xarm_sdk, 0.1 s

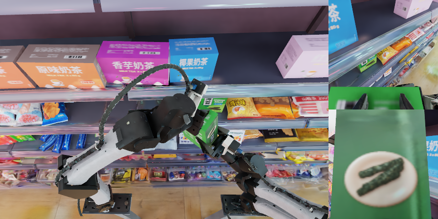R 195 -97 236, 54 73 43, 73 -66 20, 70. L 207 -66 361, 64 -64 -42, -67 -74 11, 40. Camera -123 33 837, 57 2 -82, 1 -100 -2
right.set_servo_cartesian([195.1, -97.4, 236.5, 24.5, -61.9, -153.9])
right.set_gripper_position(639)
left.set_servo_cartesian([207.3, -66.4, 360.7, 165.8, -64.5, -29.2])
left.set_gripper_position(367)

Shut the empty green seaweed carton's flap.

right.set_servo_cartesian([195.2, -97.5, 236.5, 24.3, -62.0, -153.7])
right.set_gripper_position(627)
left.set_servo_cartesian([210.4, -72.1, 352.9, 165.8, -63.8, -29.9])
